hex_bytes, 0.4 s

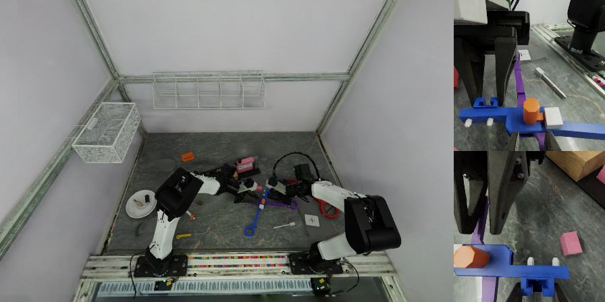R 216 800 394, -69 70 18, 26 1 97, 26. L 140 789 365, 91 28 -32, -33 -4 -94, 23. Camera 871, 1 77 64, 100 -1 0

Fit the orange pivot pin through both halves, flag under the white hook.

8008008007FF8007F0D8F7F57FF8048007F5802C3B
